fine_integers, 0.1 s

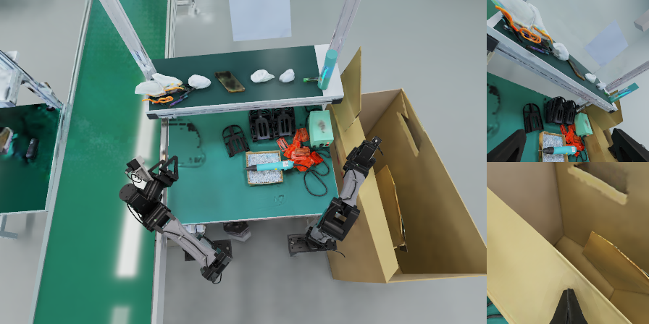R 340 -487 145, 48 -48 -73, -71 -71 0, 0. L 272 294 443, 91 -38 -14, -17 -68 71, 89. Camera -116 7 1437, 34 3 -94, -7 -100 -5
34003,-48672,14473,24839,-10274,9719,0,27250,29436,44315,18928,3952,13915,8856

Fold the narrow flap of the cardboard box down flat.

34478,-49622,11837,25229,-10029,9588,0,27250,29434,44319,18928,3952,13915,8921
